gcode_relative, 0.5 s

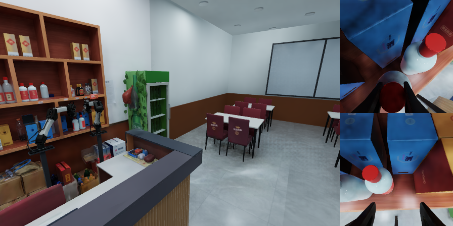R 335 -325 229, 73 -4 -69, -5 -100 0, 63. L 384 -184 194, 57 -46 -68, -62 -78 2, 31. Camera -2008 660 786, 61 -76 -24, -78 -62 0

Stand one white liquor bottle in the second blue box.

T1 G91 G1 X0.0 Y0.0 Z0.0 A0.0 B0.0 C0.0 S61.7
T2 G91 G1 X0.7 Y-0.2 Z4.0 A-0.6 B-0.5 C0.1 S0.0
